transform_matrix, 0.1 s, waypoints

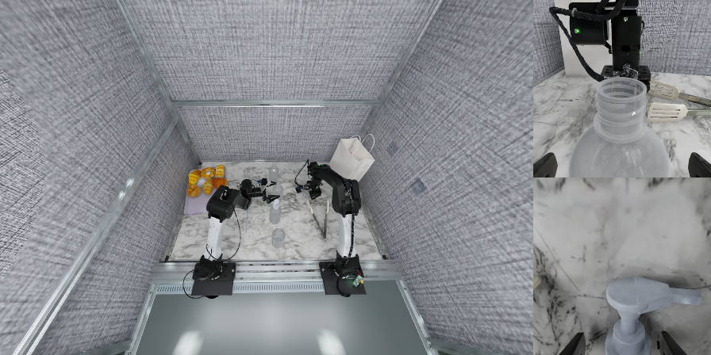R 432 -242 19, -2 -1 -100, 99 13 -2, 54. L 405 -6 121, 15 -99 -2, -99 -15 0, 91. Camera -120 56 905, 62 -1 -79, -1 -100 0
right matrix: -0.130 0.991 -0.021 0.432 0.991 0.130 -0.011 -0.242 -0.008 -0.022 -1.000 0.019; gripper: 0.054
left matrix: 0.008 -0.988 0.155 0.405 -0.019 -0.155 -0.988 -0.006 1.000 0.005 -0.020 0.121; gripper: 0.091

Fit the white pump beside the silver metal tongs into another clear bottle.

right matrix: -0.130 0.992 -0.009 0.435 0.992 0.130 -0.008 -0.242 -0.007 -0.010 -1.000 0.016; gripper: 0.042
left matrix: 0.011 -0.985 0.172 0.407 -0.011 -0.172 -0.985 -0.009 1.000 0.009 -0.013 0.114; gripper: 0.079
